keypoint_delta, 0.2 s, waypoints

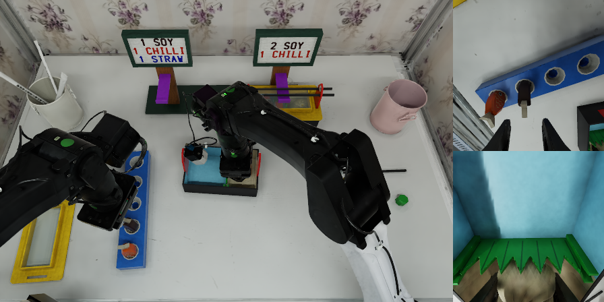R 29 677 334, 12 99 0, 9 -1 100, 50. L -213 608 198, 1 100 0, 31 0 95, 33. Camera 717, 0 87 49, 100 0 0

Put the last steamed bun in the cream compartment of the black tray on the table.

R499510500506499501505500492 L500500500502500504499500495
